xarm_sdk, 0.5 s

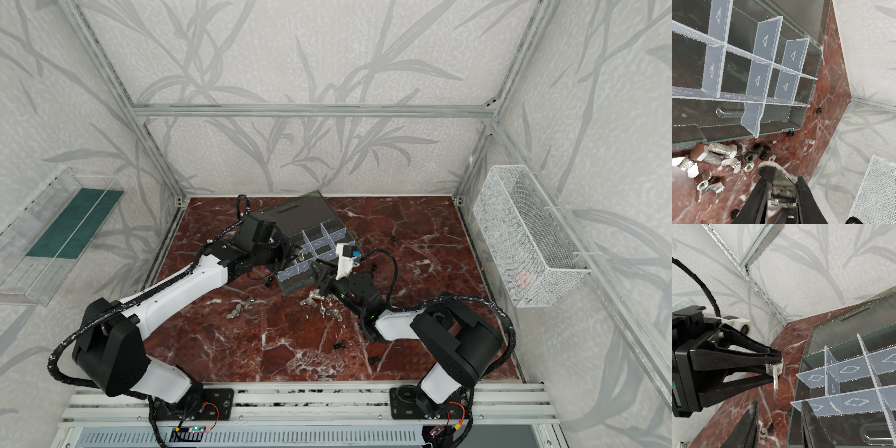R 315 -8 178, 72 69 -2, 53 -58 -61, 28. L 352 47 180, 51 -53 -68, 50 -46 73, 19. Camera -118 -66 885, 63 0 -78, 0 -100 0
right.set_servo_cartesian([314.7, -8.1, 178.3, -92.3, -52.0, -44.4])
right.set_gripper_position(257)
left.set_servo_cartesian([352.2, 47.4, 179.9, 132.8, 1.8, 45.8])
left.set_gripper_position(172)

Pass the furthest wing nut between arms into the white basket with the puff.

right.set_servo_cartesian([324.7, 16.2, 167.4, -94.1, -51.6, -41.5])
right.set_gripper_position(253)
left.set_servo_cartesian([353.1, 46.4, 182.5, 132.1, 1.7, 45.8])
left.set_gripper_position(0)
